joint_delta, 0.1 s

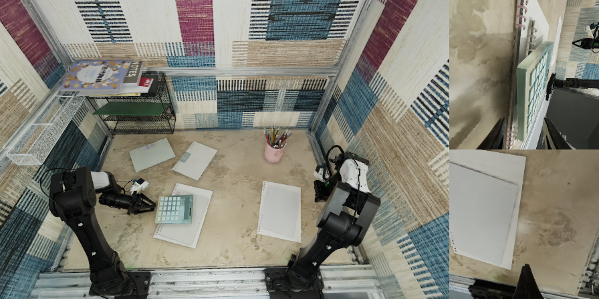R joints -34 100 76 -72 -11 -29, 261 -438 104, 0 21 -98, -8 -98 -20, 0. L joints 18 122 64 -70 58 42, 272 242 47, -5 -91 -41, 0 -41 91, 41. Camera -116 -61 905, 63 -1 -78, -2 -100 0

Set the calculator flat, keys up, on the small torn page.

R500500500499500500500 L500500500500500500499
